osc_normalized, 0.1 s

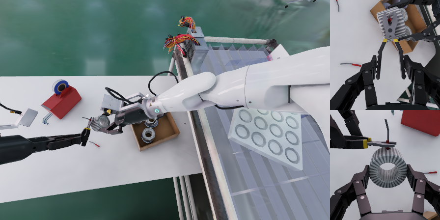R 391 139 147, 8 75 -66, 100 -10 1, 62. L 330 204 155, 33 -74 -59, -37 -67 64, 46. Camera 147 -4 717, 46 -18 -87, -9 -98 15

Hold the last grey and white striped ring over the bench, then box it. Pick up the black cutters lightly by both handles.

[0.000, 0.000, 0.000, 0.000, 0.000, 0.000, 0.08, 0.000, 0.000, 0.000, 0.000, 0.000, 0.000, 0.33]
